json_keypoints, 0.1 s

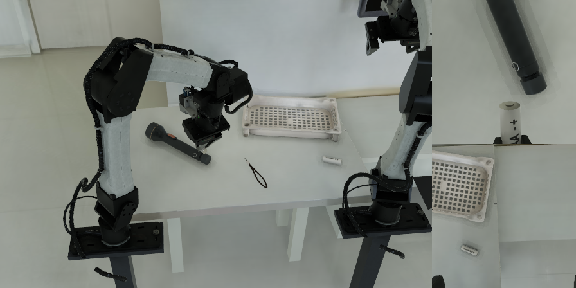R 268 -360 315, 46 -2 -89, -2 -100 1, 94. L 220 100 95, 25 15 -96, 46 -89 -1, 13. Camera -741 151 876, 77 -7 -63, -9 -100 0
{"right": {"points": [212.3, -358.0, 421.0, 269.1, -303.2, 314.2, 266.6, -417.1, 315.2]}, "left": {"points": [189.3, 82.7, 209.3, 227.3, 85.6, 94.3, 212.2, 114.8, 94.8]}}

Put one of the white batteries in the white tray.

{"left": {"points": [217.8, 55.1, 217.0, 253.7, 57.0, 102.1, 247.7, 76.1, 102.2]}}
